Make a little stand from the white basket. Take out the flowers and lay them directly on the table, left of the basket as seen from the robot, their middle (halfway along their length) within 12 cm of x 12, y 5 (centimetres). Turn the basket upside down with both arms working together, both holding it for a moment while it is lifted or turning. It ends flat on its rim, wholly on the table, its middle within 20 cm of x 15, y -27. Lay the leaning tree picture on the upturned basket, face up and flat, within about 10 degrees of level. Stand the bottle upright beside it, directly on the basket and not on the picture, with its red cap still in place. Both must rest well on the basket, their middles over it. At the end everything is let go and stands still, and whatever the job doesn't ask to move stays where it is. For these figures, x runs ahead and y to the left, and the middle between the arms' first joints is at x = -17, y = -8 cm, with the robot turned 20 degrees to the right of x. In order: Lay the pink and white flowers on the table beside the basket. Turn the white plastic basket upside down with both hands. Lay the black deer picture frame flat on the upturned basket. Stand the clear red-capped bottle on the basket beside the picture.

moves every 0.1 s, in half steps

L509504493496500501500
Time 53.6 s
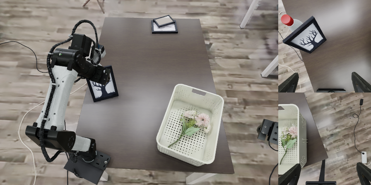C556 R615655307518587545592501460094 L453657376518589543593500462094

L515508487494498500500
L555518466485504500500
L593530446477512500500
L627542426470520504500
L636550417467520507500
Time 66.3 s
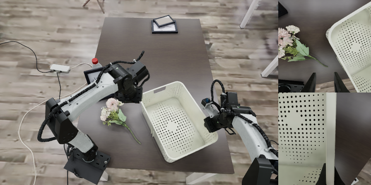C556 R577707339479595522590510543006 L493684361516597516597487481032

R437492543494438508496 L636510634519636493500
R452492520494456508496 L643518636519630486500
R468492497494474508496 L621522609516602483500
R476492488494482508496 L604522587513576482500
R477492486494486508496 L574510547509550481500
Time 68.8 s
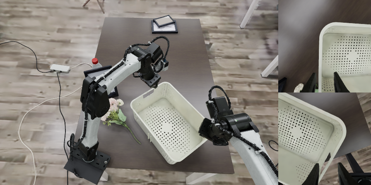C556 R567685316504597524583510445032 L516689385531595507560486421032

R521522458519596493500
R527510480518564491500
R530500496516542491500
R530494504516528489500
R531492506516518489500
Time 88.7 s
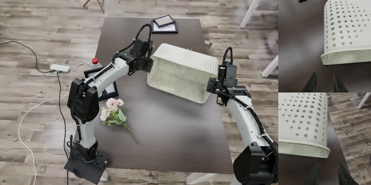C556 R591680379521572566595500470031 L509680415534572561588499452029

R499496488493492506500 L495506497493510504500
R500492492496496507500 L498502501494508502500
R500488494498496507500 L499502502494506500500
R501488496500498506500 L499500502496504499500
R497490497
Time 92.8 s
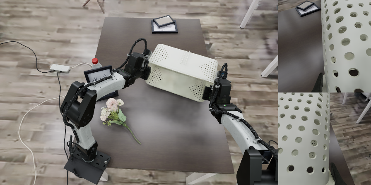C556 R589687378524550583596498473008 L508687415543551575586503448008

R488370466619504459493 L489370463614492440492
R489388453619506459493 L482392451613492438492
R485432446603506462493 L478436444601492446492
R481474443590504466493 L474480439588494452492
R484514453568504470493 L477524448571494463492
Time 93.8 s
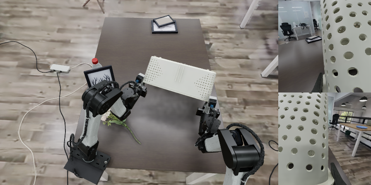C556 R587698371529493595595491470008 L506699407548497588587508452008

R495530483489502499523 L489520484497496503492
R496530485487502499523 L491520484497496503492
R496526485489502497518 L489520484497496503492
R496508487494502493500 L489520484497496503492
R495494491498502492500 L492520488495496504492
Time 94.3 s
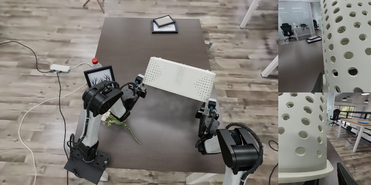C556 R586704369529500596596493471029 L505700405548496588587509452008

R496488495500504492500 L497518490495496504492
R503490489499508496500 L499518496495498504492
R509492481499514502500 L498518499495498506492
R502498456495522510500 L498516501495498504492
R490496436493530519500 L498516501495498504492
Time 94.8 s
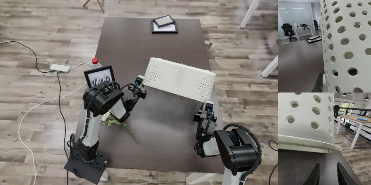C556 R584708365532506595595491469029 L505700404547496588588509453008

R457482446497526520506 L498516501495498504492
R438476464501524516506 L498516501495500504492
R421482500501520510516 L498516501495500504492
R416488526500516506513 L498514501495500504492
R417470557503514503522 L498514501495500504492
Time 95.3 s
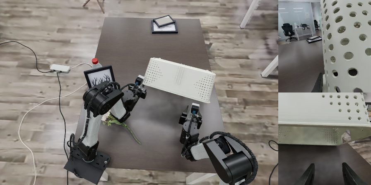C556 R564705363534510593594496466050 L505700404547496588588509453008

R422474568501512502516 L498512501
R444476566498512501522 L498510501
R462470563498510501514 L498510501
R488474545501510502512 L498510501
R500482529501510502506 L498510501
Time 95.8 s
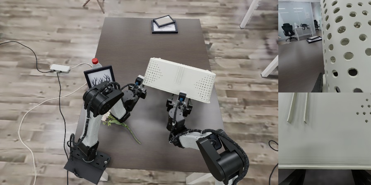C556 R552697374535508593594499465078 L505700404547496588588509453008

R506498515499508502500 L498510501
R507502510499508502500 L498510501
R507498510501508502500 L500510500
R507496510502508501500 L500510500
R507494510503508503500 L500510500
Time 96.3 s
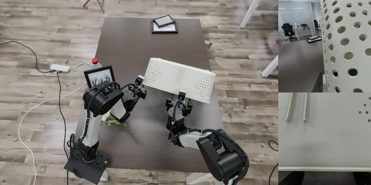C556 R552698375536509593593498464080 L505700404547496588588509453008

R507494510503508503500 L500508500
R506494507503506503500 L500508500
R505498503 L502508499
R504500501 L502508499
L502508499
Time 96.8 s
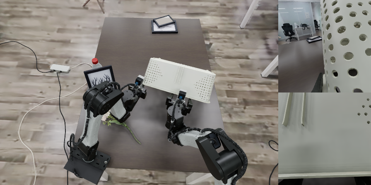C556 R552697376538508592592499462080 L505700404547496588588509453008

L500508500
L500508500
L500508500
L500508500
L500508500497500503524
L500508500497500503524
L501494502502500499518
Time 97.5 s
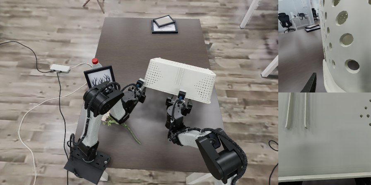C556 R552698376538510592592498462080 L503712403546513588587511452031

R498494501 L509430510522500483500
R499490502 L512408513531500477500
R499490502 L512406513533500476500
R499490502 L504422507522496481500
R498490501 L496440499512492484500
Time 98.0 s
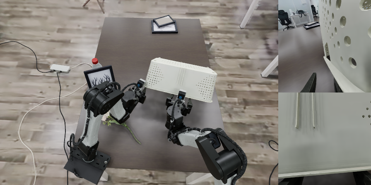C556 R552698376538510592592498462080 L504713403546515587587512452031

R498490501 L470462461488486493500
R499490502 L451476423467480501500
R498490499 L443472387454492507500
R497492497504498501500 L441470382449504512500
R494504487504494501500 L418472409452518514500
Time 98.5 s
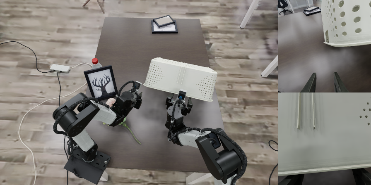C556 R552697376538508592592500462080 L495707388542538583588507452031

R495514476505492503500 L400482429451532518500
R493538462502492499500 L380494453454536515500
R491560453498494499500 L383494461457542510500
R482580451495494497500 L401472468466544499500
R482596451491494498500 L414448475476544488500
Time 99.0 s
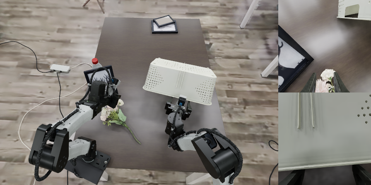C556 R550702371535505593593503465080 L465706383542566562585496447031

R486604452487498498500 L422442477486542481500
R494602452485500500500 L427444477493540477500
R497594453482502501500 L429456479496536472507
R501592452478504504500 L428462481501530466507
R502586449473504506500 L424462489509526460506
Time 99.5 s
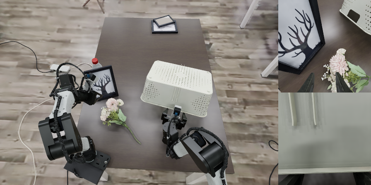C556 R546718364532513594594503467080 L442702380556568548579475444038

R503590447466504504500 L420460498516522456500
R506586442461504503500 L421464514525518451505
R508572441459506501500 L423466528532516445500
R506550434463506502500 L441474548538514443505
R502524429468506503500 L452480564541512440500
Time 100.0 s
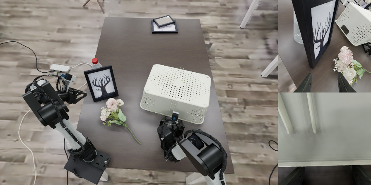C556 R544731357532533589594499467080 L422703385576546546564453439046

R498502415472506504500 L476488567539510449500
R498494405472508504500 L486492567533506457500
R511490393471504500500 L499484546526500474500
R527492384470502496500 L501478531520496484500
R579492386469502492500 L506474519516496489500
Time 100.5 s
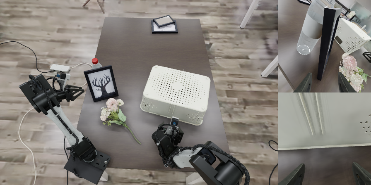C556 R540724343526543587594507468080 L418706393586525545551449431046

R619490393470500490500 L505480517512496492500
R651498394468498489500 L503486516510496493500
R666504398465496487500 L504490513509496493500
R659510396461490488500 L504490513507496494500
R646518393459484489500 L504490513507496494500
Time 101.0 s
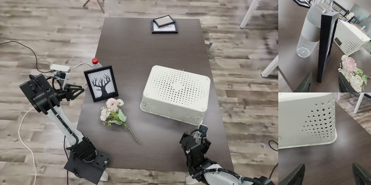C556 R569715328530549582592507462080 L419704393586523546551450430046

R635516399462484492500 L501492512507496496500
R628520401465484493500 L500496508505496496500
R599526417469488494500 L499498504
R569534430472492496500
R521552448470486498500
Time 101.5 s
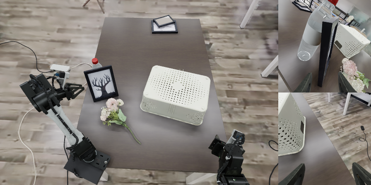C556 R597706318537549579589505455080 L419703395585520548551451430046

R493558460471484500500
R483554470475486501500
R485548471480488502500
R488544474482490501500
R490542474484492501500
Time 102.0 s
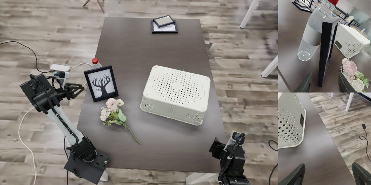C556 R596709316533554577592502460080 L419703395585519548551451430046

R493536477485494500500
R497524482490498501500
R500510492
R501502498
hold
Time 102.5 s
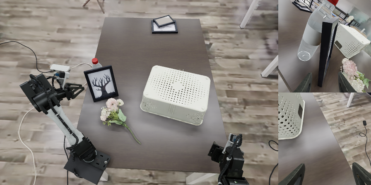C556 R595713313531559575592500462080 L419703395585519548551451430046

hold
hold
L502506506
L504508513501498502500
L517512529
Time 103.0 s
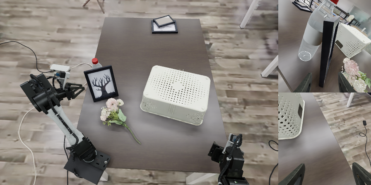C556 R595713313531559575592500461080 L419705396585520548552452429046

L531514541502496501500
L544504544
L550490542507498502500
L537470533511498503500
L523464529513498502500
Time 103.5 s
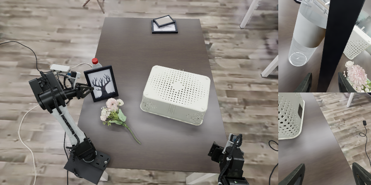C556 R595713313531559575592500461080 L430710399586522545550448430046

L507468519513496501500
L498468515510496499500
L495466512513496501500
L495464512513496501500
L496464509513498501500
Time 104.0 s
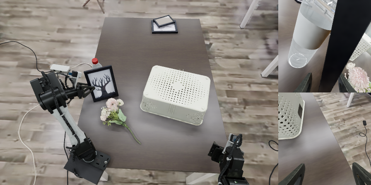C556 R595713313531559575592500461080 L431711400586522546550448431046

L496464509513498501500
L497468505511498501495
L498478501509500502495
L505484488504500501480
L511486474499500498483
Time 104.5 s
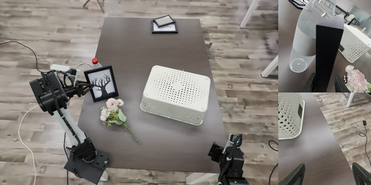C556 R595713313531559575592500461080 L431706401586520547551451429029

L516474462501500496478
L519462457501498496486
L516444460502498493487
L511432468503500497491
L502410485508498506485
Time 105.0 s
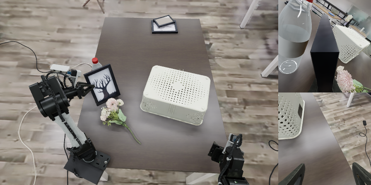C556 R595713313531559575592500461080 L435699394586519547550453428016

L498392494510496514485
L502362508519488536485
L509342518522482554490
L527324521529466558490
L541320526534454555490
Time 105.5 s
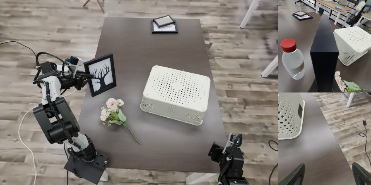C556 R595713313531559575592500461080 L441671392575534557565481426016

L550320523540438530490
L554326520543426506490
L558340513541424469490
L559336510542426442490
L565348502533436413490
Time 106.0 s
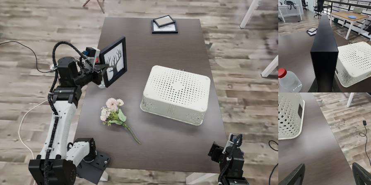C556 R595713313531559575592500461080 L465647385559523577580491441016

L572352496528444394490
L581382493514454383490
L587404490504460376490
L585436492492460379490
L587460498483462382490
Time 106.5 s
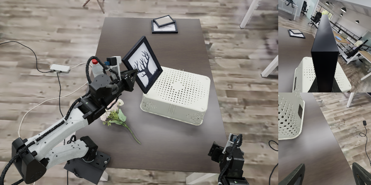C556 R595713313531559575592500461080 L497647374562505579568446450016

L585484498477460390490
L584498495475460393490
L580504489474460395490
L578508488474460395490
L575516485473460393490
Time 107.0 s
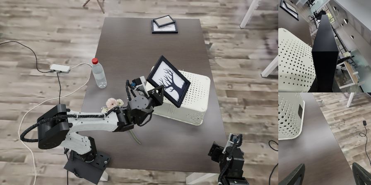C556 R595713313531559575592500461080 L525667366556505582548416473016

L579520484470462390490
L582520483473466391490
L587514483474468389490
L564506492480472410490
L541510499486474435490
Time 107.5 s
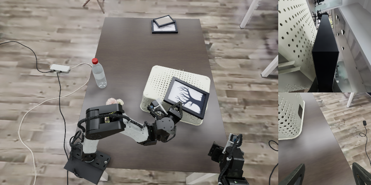C556 R595713313531559575592500461080 L546688357552504585519402493016

L510484512492474450490
L495466518497476459490
L488460518501478466490
L488458518502480470490
L490460517502480472490
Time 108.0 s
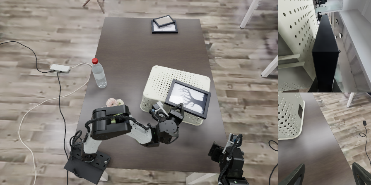C556 R595713313531559575592500461080 L548689358549502587511401497016

L490462515502480472490
L491466513503482474490
L488474510503486480490
L490482507501492487490
L495488504500496494490
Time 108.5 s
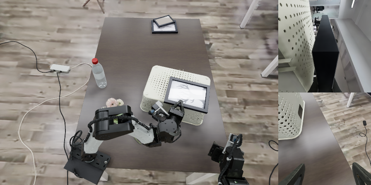C556 R595713313531559575592500461080 L546686359542497591501400496016

L500492500
L502494499
L502498499
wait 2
L503506497
L503514497496502501490
L505530496494504500490
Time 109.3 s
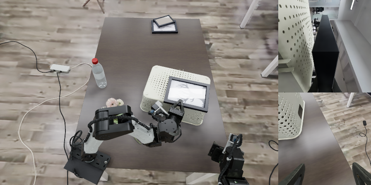C556 R595713313531559575592501461080 L546685360541496591499400496016

L507546496490506503490
L507560494491506507490
L507568494493506510490
L505566494495504512490
L503556495497504511490
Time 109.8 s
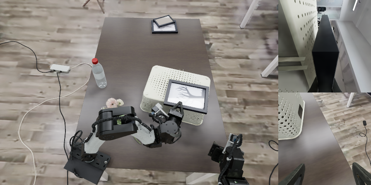C556 R595713313531559575592501461080 L547691360541499591498400500016

L502540493499504511490
L500528494498504507490
L500522494500504506540
L498522494500504506540
L498524494498504507534
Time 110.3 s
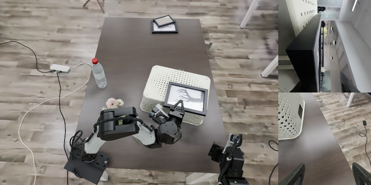C556 R595713313531559575592501461080 L547690359542497591494400500055

L499536496498504515506
L499538496499504517500
L498540499497504520500
L498540499497504520500
L498538499499504519500
